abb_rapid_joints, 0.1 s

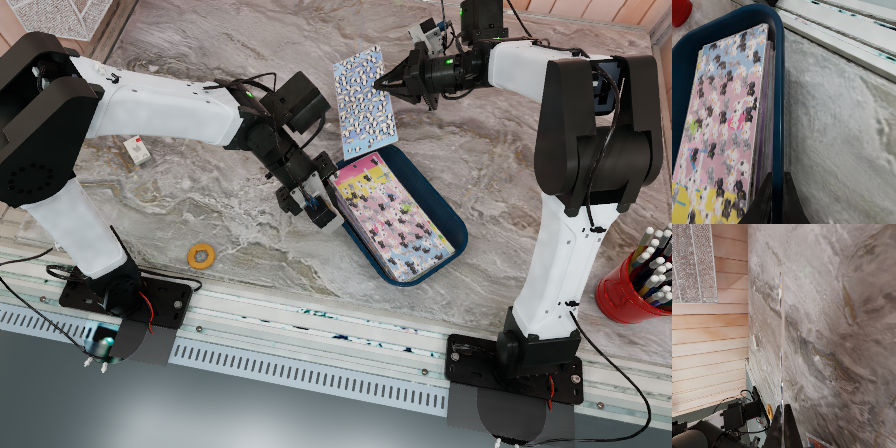R joints 16 119 82 -18 -57 32, 415 -36 106, 6 89 -44, 9 -45 -89, 1. L joints -42 96 53 -26 41 94, 176 -5 61, -25 -66 -71, -65 66 -38, 7. Camera -145 -60 725, 42 8 -91, 18 -98 0
T_ROB_R: MoveAbsJ [16.2,119.2,81.6,-17.8,-57.5,32.2], vmax, fine, tool0;
T_ROB_R: g_MoveTo 0.8;
T_ROB_L: MoveAbsJ [-42.3,96.3,52.7,-25.8,41.1,93.9], vmax, fine, tool0;
T_ROB_L: g_MoveTo 7.5;

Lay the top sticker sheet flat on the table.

T_ROB_R: MoveAbsJ [17.6,124.6,82.9,-1.2,-54.4,43.6], vmax, fine, tool0;
T_ROB_R: g_MoveTo 0.0;
T_ROB_L: MoveAbsJ [-41.8,96.4,52.4,-25.3,38.6,92.3], vmax, fine, tool0;
T_ROB_L: g_MoveTo 0.0;
